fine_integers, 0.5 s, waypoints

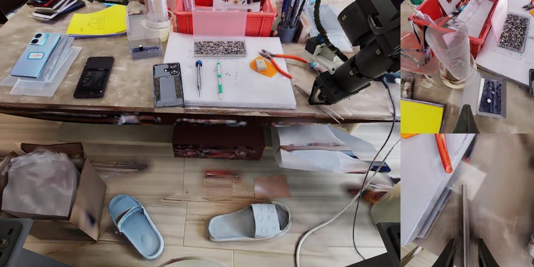R 323 -267 14, 33 18 -93, 48 -88 0, 28. L 563 210 126, 30 -66 -69, -92 -38 -4, 0. Camera -86 4 417, 60 1 -80, 1 -100 0
32345,-26710,1422,-28975,-7405,-5615,2828,56252,21011,12645,21164,-14413,9386,0

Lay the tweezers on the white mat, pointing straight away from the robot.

32334,-26561,1107,-29037,-7368,-5541,0,59436,21327,12031,20381,-17193,11493,0
